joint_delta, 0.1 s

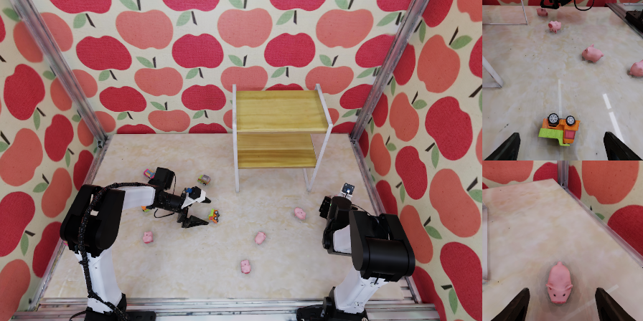R joints -8 98 21 50 16 9, 368 -404 50, 80 -40 -45, -45 -89 0, 67. L joints -12 116 62 -18 62 68, 335 75 55, -5 -89 -45, -100 5 2, 83. Camera -110 -40 890, 63 -1 -78, -2 -100 0

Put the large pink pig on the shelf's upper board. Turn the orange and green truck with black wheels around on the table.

R498566516552497498496 L489542526495504526495
